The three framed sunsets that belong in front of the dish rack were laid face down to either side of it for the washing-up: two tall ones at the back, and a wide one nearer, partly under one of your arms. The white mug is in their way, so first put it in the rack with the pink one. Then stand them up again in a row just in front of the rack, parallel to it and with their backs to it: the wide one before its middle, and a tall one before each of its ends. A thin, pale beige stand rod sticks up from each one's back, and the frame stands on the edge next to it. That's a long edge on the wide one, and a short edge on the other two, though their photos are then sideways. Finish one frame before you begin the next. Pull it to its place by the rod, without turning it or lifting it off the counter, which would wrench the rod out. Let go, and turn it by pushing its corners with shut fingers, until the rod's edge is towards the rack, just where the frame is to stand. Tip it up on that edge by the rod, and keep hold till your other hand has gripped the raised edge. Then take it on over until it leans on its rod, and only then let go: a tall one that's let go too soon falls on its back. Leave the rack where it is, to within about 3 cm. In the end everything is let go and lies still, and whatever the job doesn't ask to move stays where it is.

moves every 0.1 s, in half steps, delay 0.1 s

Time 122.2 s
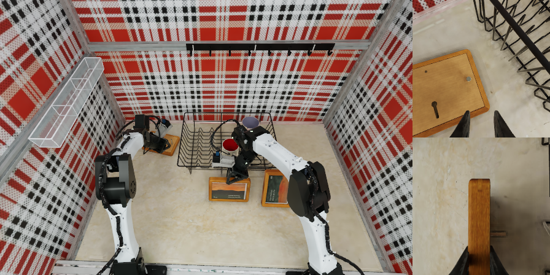C550 R514692358452583473503532595021 L447701414541580544580492441029

R503506489493500498490 L493486541518498505500
R503506489493500498490 L493486540516498506500
R503506489493500498490 L493486540516498506500
R504506491493500498490 L492486538516498506500
R504506491493500498490 L493488535516498506500
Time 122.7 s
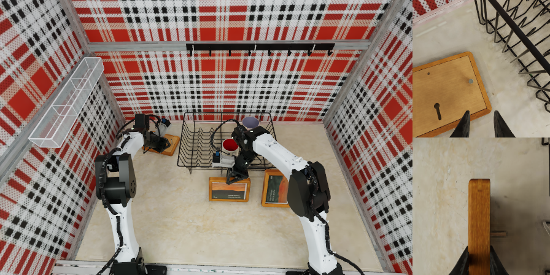C550 R514692358452583473503532595021 L447701415541580545580493440029

R504506491493500498490 L493490535516498506500
R504506491493500498490 L493490533516498506500
R504506491493500498490 L493490533516498506500
R504506491493500498490 L493490533516498506500
R503506489493500498490 L493490533516498506500
R503506489493500498490 L493490533516498506500
R504506491493500498490 L494492531514498504500
R504506491493500498490 L496494524511498503500
R504506491493500498490 L497496518507500502500
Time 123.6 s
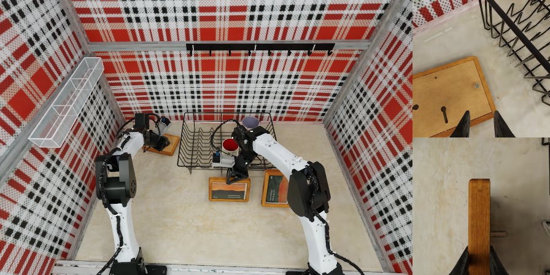C550 R514692358452583473503532595021 L446700417539578548581497441029

R503506489493500498490 L499494513
R503506489493500498490 L499494511
R503506489493500498490 L499492511
R504506491493500498490 L499492511
R503506495496500499527 L501492510504500501506
R502506499498500499527 L501492510504500501506
